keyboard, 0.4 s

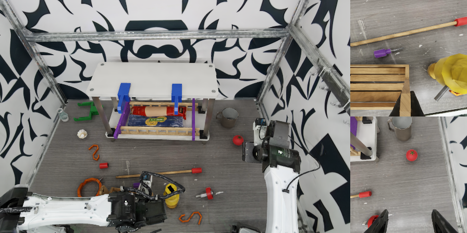R 278 664 383, 5 82 57, 100 -1 -8, 61. L -105 768 244, 8 82 56, 99 -1 -14, 8. Camera 889, 0 77 63, 100 1 0

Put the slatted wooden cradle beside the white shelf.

L> a3 r49 w9 i4 j1 x8
